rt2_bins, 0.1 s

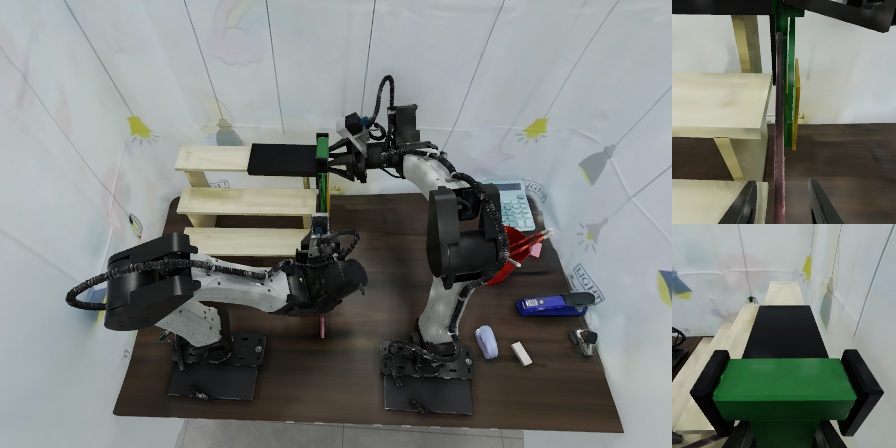R 369 13 237, -3 99 -15, 100 3 1, 34. L 238 16 140, 97 7 -24, 8 -100 0, 35. Camera -166 -42 855, 51 3 -86, 6 -100 0

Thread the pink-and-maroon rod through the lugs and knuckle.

0 128 128 128 128 128 128 255 128 128 128 128 128 128 161
